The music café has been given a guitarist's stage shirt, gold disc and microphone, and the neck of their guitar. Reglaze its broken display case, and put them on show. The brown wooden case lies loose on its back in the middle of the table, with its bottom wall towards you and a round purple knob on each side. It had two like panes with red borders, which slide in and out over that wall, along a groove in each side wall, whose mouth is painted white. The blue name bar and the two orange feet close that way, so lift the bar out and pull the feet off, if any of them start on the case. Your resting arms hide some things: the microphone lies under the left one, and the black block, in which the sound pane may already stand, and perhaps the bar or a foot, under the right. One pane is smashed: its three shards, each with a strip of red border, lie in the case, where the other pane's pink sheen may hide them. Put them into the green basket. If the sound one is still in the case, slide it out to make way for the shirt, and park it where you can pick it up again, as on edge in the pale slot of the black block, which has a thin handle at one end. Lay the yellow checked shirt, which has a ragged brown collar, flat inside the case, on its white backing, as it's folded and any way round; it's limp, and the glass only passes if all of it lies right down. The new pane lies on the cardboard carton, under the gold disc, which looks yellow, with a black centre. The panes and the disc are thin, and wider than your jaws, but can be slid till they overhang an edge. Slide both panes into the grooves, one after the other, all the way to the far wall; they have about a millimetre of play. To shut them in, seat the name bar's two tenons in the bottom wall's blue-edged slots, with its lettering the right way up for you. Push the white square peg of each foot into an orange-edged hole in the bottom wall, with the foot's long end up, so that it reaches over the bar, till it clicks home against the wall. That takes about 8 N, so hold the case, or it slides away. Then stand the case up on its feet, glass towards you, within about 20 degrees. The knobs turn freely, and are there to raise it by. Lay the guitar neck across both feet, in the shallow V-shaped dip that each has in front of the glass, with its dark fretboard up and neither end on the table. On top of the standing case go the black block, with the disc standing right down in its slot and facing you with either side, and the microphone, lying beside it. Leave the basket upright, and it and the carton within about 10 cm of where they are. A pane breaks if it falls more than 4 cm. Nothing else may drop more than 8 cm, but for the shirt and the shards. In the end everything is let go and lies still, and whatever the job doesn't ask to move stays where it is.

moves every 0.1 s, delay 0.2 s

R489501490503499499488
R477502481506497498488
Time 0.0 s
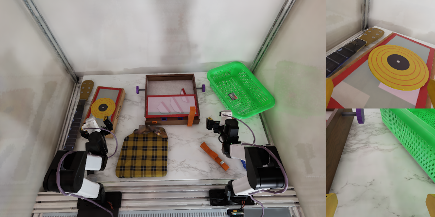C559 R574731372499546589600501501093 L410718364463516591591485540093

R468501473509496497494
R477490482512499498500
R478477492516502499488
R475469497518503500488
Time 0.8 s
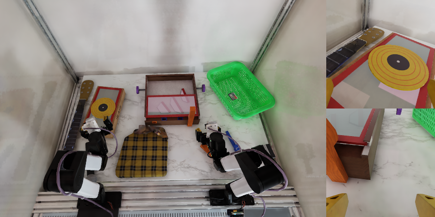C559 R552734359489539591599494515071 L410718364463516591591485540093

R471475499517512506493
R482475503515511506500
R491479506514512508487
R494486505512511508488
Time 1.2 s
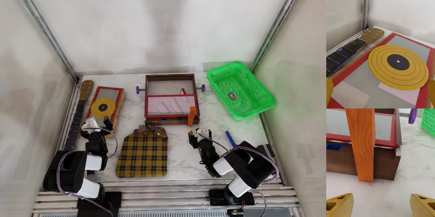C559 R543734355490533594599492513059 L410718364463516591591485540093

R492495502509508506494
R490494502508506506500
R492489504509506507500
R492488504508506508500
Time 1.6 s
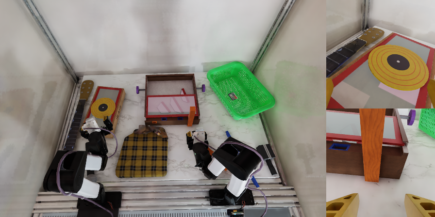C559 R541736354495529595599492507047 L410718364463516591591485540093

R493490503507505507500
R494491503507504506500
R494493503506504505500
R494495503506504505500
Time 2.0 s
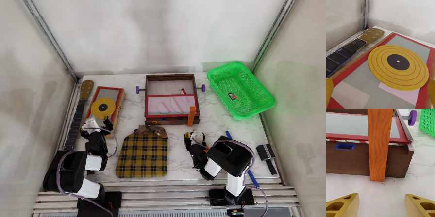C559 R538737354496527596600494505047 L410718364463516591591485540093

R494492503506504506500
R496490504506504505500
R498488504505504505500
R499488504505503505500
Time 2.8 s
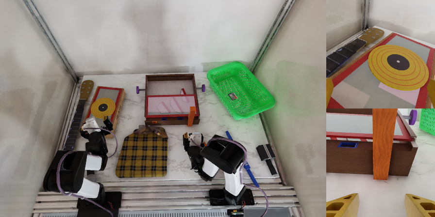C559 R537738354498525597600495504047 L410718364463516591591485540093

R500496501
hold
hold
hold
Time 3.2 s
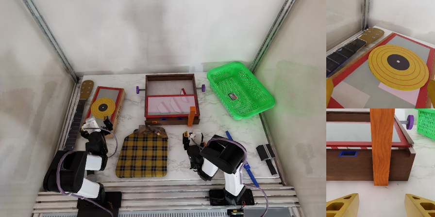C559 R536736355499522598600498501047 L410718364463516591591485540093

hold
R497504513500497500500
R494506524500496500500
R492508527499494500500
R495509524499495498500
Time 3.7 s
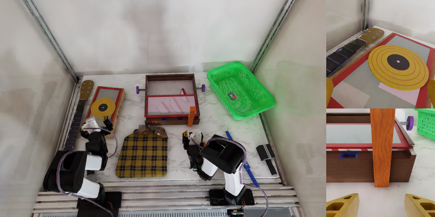C559 R536736357499521598600500501047 L410718364463516591591485540093

R496510519498495497500
R497511516498496496500
R499510514498496496500
R498509509497496497500
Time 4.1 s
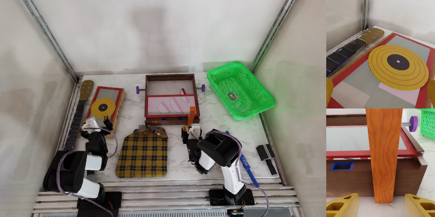C559 R536737365499520598600501501047 L410718364463516591591485540093

R499509508497496497500
R498508508498497497500
R499509509498497497500
R500510509497497496500
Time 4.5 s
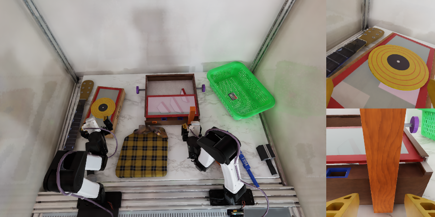C559 R536737367499520598600501500047 L410718364463516591591485540093

R500509509497497497500
R500508506497497497500
R499510503497497496500
R499512500496497496500
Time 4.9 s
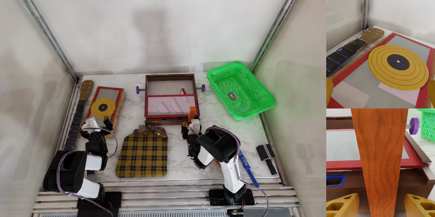C559 R536737371501519598600502499047 L410718364463516591591485540093

R499512500496497496500
R499511501496497496500
R498510501497496496500
R499509500497497496500
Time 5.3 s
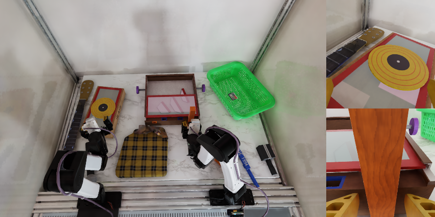C559 R536737371500519598600501499047 L410718364463516591591485540093

R500508500497498497500
R500504500
R500503500
hold
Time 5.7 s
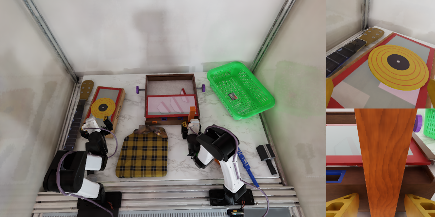C559 R536739371498521598600499502047 L410718364463516591591485540093

hold
hold
hold
hold
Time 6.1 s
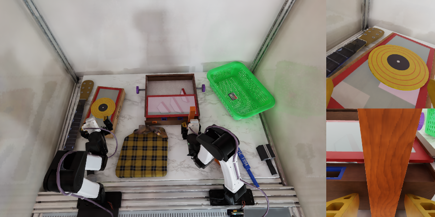C559 R536740371498522597600498502047 L410718364463516591591485540093

hold
R500498500
R500498500501500501469
R500498500501500501469
R500498500501500501484
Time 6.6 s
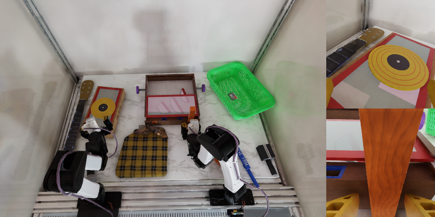C559 R536740371498523597600498503040 L410718364463516591591485540093

R500498500501500501491
R500498500501500501491
R500498500501500501491
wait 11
L513501508497505502493
L527502515494511504493
L532501518493512505500
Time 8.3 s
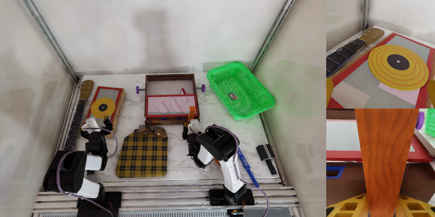C559 R536740371498522597600498502026 L411718364463516591591485539092

L537499522492515506493
L540500522490516507493
L536500519491515507500
L540500517490516507493
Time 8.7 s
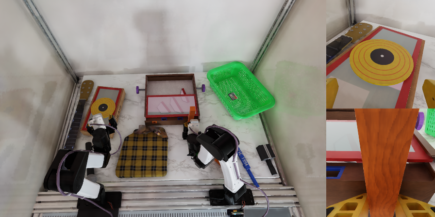C559 R536740371498522597600498502026 L419719369472521594595491530082

L542500516490517508493
L538498515491516507500
L540497514492517507493
L542498513490517508493
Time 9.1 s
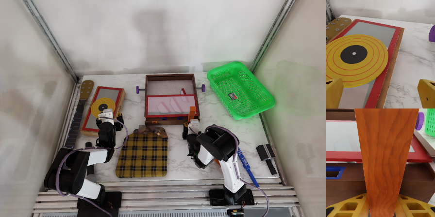C559 R536740371498522598600498502026 L433720375487530595599499514073

L539498511492516507500
L542498510491517507493
L543502508489518508493
L538503507490516507500
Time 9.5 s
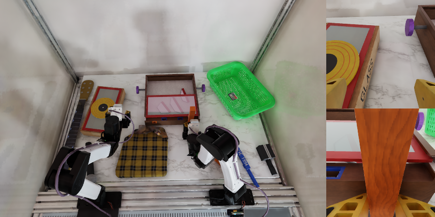C559 R536740371498522598600498502026 L444719378499536593600505499064

L541504506490517508493
L543508503488518509493
L538507503489516508500
L541504502489518508493
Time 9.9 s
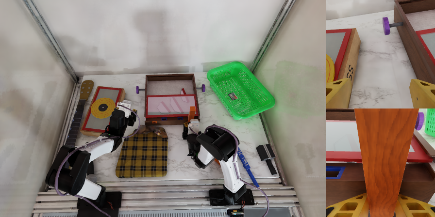C559 R536740371498522598600498502026 L454718380509542590598510485055

L542505500488519509493
L536506499490516508500
L539506497489518508493
L541508495487519509493
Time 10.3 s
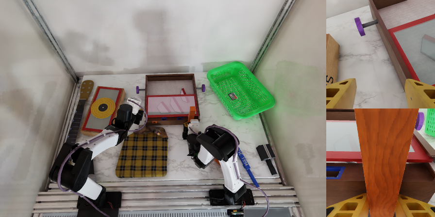C559 R536740371498522598600498502026 L467717382522552583593515467047

L534506497489516508500
L538505494489518508492
L540507490488520509493
L546506490486523510490
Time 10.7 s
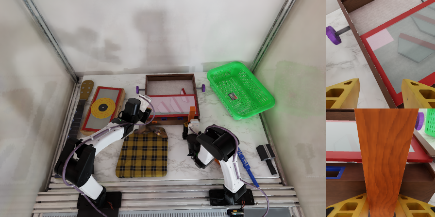C559 R536740371498522598600498502026 L477716381529560574586517452037

L549506487485525510493
L546508484484525510489
L542511481483525511493
L539515478482525511490
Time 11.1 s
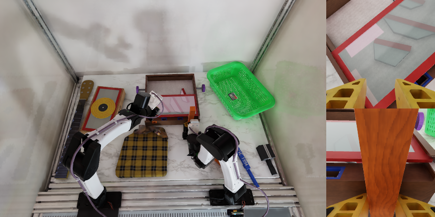C559 R536740371498522598600498502026 L490715381538568563575518436025

L536516476482525510493
L524516478485519508500
L520516478485518508494
L518516480486517507494
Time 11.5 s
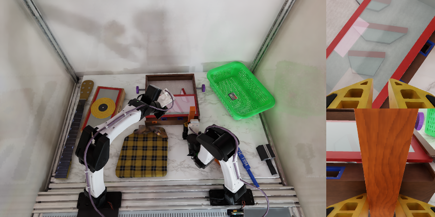C559 R536740371498522598600498502026 L503715379544579544556514418014

L520514483487517506500
L515514482489514505500
L512515482489512505494
L510514484490511504494
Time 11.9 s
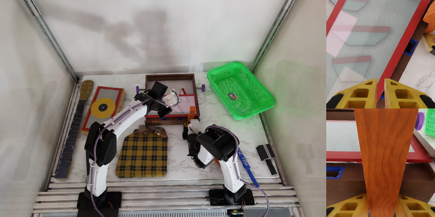C559 R536740371498522598600498502026 L508717377545584531545510411006

L511513487490511503500
L511513486490511503500
L511514486491511503500
L510514485491511503500
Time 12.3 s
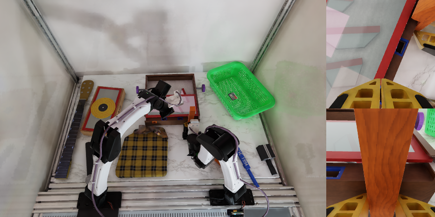C559 R536740371498522598600498502026 L511719375544586524538506408000

L508513485491509503500
L506510487493507502500
L504509487493505502500
L504508488494505501500
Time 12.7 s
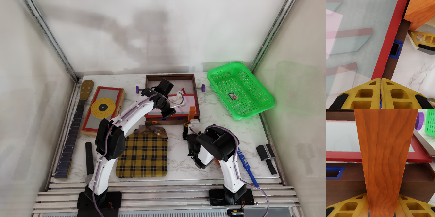C559 R536740371498522598600498502026 L512720375544588518532503405000

L504507490495504501500
L504508490495504501500
L503507492496503501500
L502505494497502500500
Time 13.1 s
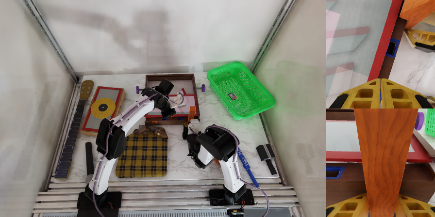C559 R536740371498522598600498502026 L513721373544589515530502405000

L501502497
hold
hold
hold
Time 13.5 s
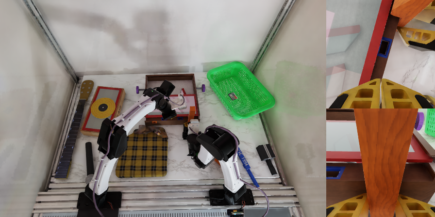C559 R536740371498522598600498502026 L513722371544589512528499404000

L501509505502500499500
L503516507503500498500
L504518508504499498500
L502520506502499499500
L501517506
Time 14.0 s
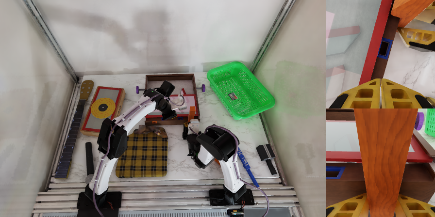C559 R536740371498522598600498502026 L514725371544589512528499404000

L500517505
L499518503501499500500
L500513503
L500511504
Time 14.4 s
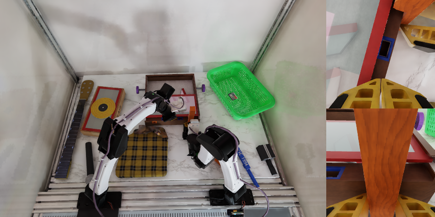C559 R536740371498522598600498502026 L514728371544589512528499404000

L499513503501499500500
L498516501
L498516501500499501500
L499513502
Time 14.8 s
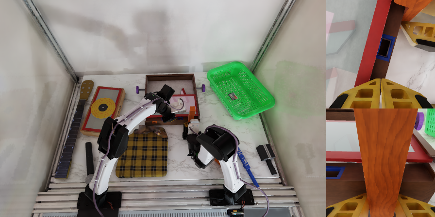C559 R536740371498522598600498502026 L513731371544589512528499404000

L499510503
L499508503
L499507503
L499507503
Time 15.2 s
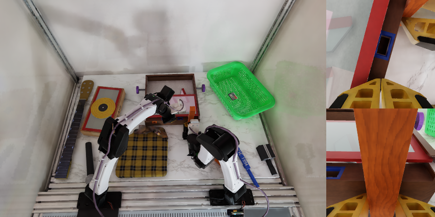C559 R536740371498522598600498502026 L513732371544589511528498404000

L499507503
L499507503
L499505502
L499503502
L499502502
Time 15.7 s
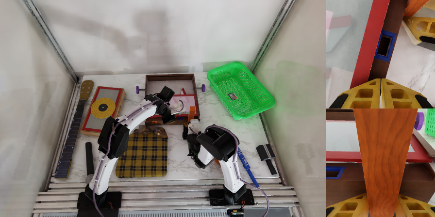C559 R536740371498522598600498502026 L513733371544589511528499404000

L498502501
L498502501
L498502501
L490514496497499506500
L482526491494498510500
L481528489493498511500
R500501500 L477538485491498514500
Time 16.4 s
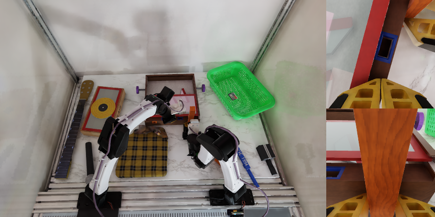C559 R536740371498522598600498502026 L514734371544589512528499404000

R500501500499500499490 L472550480488498518500
R500504497498500498490 L472551481488498517500
R501508494497499497490 L473551482488498517500
R501511490495499496490 L473551482488498517500
